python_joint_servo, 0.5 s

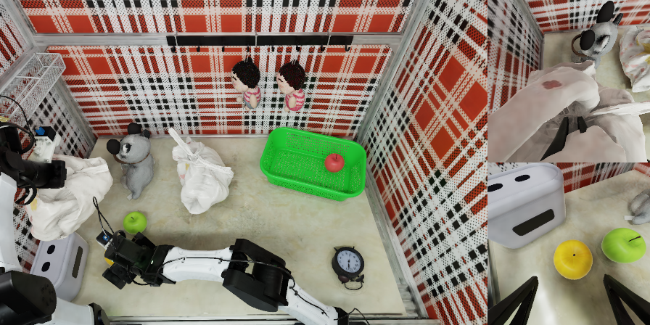R joints 74 133 102 -10 10 9, 199 284 76, 37 66 -65, 87 -49 0, 91. L joints 22 85 97 -70 12 19, 334 408 290, 56 0 -83, 1 -100 0, 15. Camera -121 -64 889, 64 -1 -77, -1 -100 0
right.servo_j([1.300, 2.326, 1.779, -0.169, 0.183, 0.149])
right.gripper.move(0.091)
left.servo_j([0.392, 1.484, 1.697, -1.230, 0.203, 0.338])
left.gripper.move(0.015)

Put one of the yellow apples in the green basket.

right.servo_j([1.278, 2.582, 2.078, -0.225, 0.172, 0.139])
right.gripper.move(0.092)
left.gripper.move(0.000)
